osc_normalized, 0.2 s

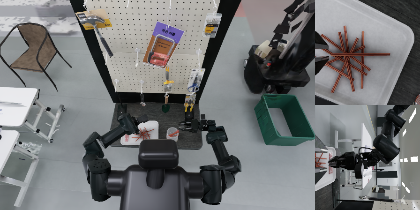R 455 -151 227, 2 100 -9, 100 -2 0, 24. L 478 171 69, 9 -16 -98, -90 -43 -1, 14. Camera -160 -28 1394, 56 3 -83, 3 -100 -2

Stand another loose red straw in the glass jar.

[0.000, 0.000, 0.000, 0.000, 0.000, 0.000, 0.55, 0.044, -0.090, -0.084, -0.096, -0.047, 0.008, 0.74]
